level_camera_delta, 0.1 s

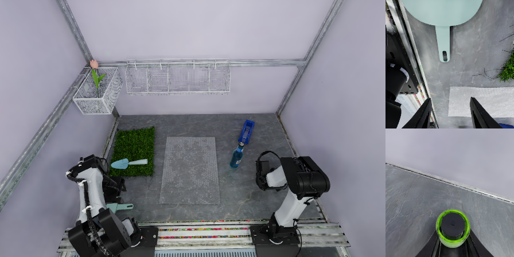R 495 876 384, 89 38 25, 31 -11 -94, 33. L -306 765 253, 22 98 -1, -3 1 100, 49. Camera 894, 0 77 64, 100 0 0

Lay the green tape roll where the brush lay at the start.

R488498512510495504467 L500500500500500500501
